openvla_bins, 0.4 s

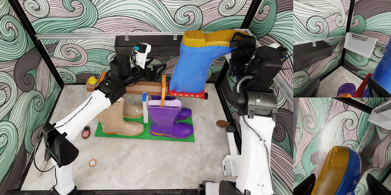R 307 -175 571, 12 -78 61, 34 61 71, 86. L 47 -150 714, 78 -48 40, 62 50 -61, 79. Camera 888, -1 -64 -77

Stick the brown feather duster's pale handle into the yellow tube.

127 137 121 128 128 128 238 128 128 128 128 128 128 214
